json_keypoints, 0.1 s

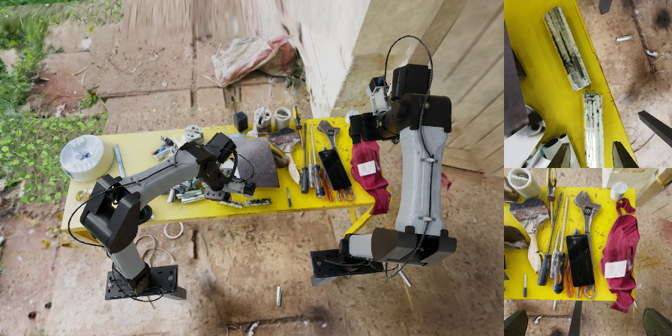R 275 -354 299, 44 0 -90, 2 -100 1, 92. L 220 28 75, -13 -31 -94, -93 35 2, 35. Camera -133 -22 948, 45 -3 -89, -9 -100 -2
{"right": {"points": [221.6, -354.1, 407.1, 273.5, -298.2, 298.7, 275.6, -410.4, 300.0]}, "left": {"points": [235.9, 64.4, 187.7, 194.4, 37.3, 75.0, 245.6, 17.9, 74.1]}}

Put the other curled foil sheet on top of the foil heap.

{"right": {"points": [221.6, -354.1, 407.2, 273.5, -298.2, 298.9, 275.6, -410.3, 300.1]}, "left": {"points": [236.0, 67.2, 180.8, 194.4, 40.0, 68.1, 246.4, 20.4, 67.4]}}
